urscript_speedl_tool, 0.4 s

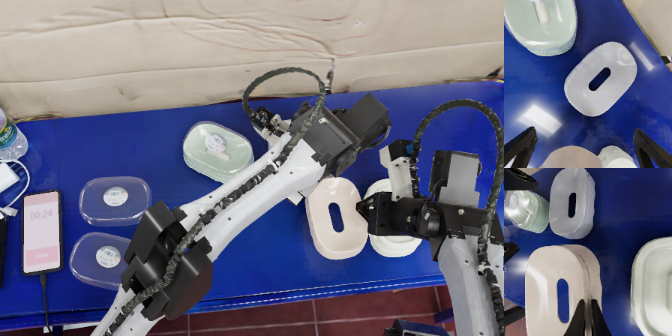R 186 827 289, -48 78 41, 87 46 14, 8. L 83 816 365, -11 93 36, 64 -22 73, 93. Camera 932, 0 92 40, 100 0 0

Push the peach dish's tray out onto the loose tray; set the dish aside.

speedl(in_tool([-0.033, -0.065, 0.049, -0.02, 0.01, 0.00]), a=5) # right
rq_move(247) # right
speedl(in_tool([0.075, -0.022, 0.056, 0.26, 0.12, -0.22]), a=5) # left
rq_move(0) # left
